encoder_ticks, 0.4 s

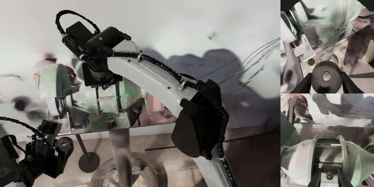R joints 39 124 128 -71 18 35, 422 52 211, 48 -1 -88, -1 -100 1, 28. L joints 22 61 26 -18 44 42, 273 203 118, 67 -48 -57, -58 -81 1, 53. Camera -74 43 765, 60 -12 -79, -20 -98 0
2490,3456,3505,1237,2252,2451,28,2297,2743,2349,1844,2551,2521,53

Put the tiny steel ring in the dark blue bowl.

2493,3444,3489,1235,2249,2448,27,2297,2743,2349,1844,2551,2521,13
